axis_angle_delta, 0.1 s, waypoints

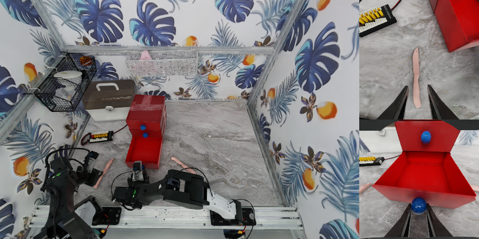R 208 136 41, 92 7 -38, 7 -100 -1, 28. L 183 345 70, 53 -18 -83, -32 -95 0, 39. Camera -120 -64 872, 63 0 -78, 0 -100 0

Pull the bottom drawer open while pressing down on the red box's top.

right position: 0.0 0.0 0.0; rotation: -0.87 -0.31 -0.38 0.5; gripper: 0.0
left position: 3.0 -0.1 -3.0; rotation: 0.07 -0.26 0.96 3.2; gripper: 4.0
